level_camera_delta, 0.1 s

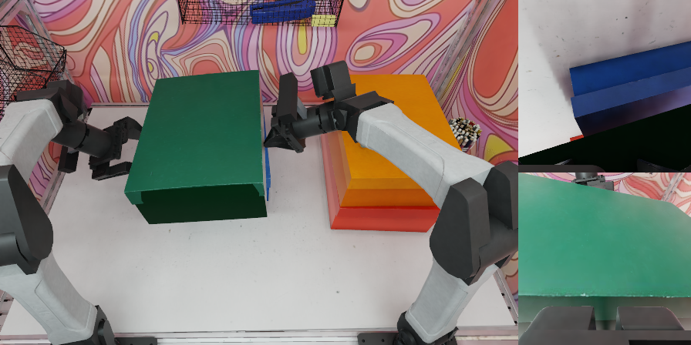R 25 550 495, -86 48 16, 7 -20 98, 0. L -241 572 485, 52 81 26, -3 -29 96, 72. Camera 768, 0 80 60, 100 -1 0

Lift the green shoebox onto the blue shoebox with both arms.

R473492508496491507500 L539472523503510484501
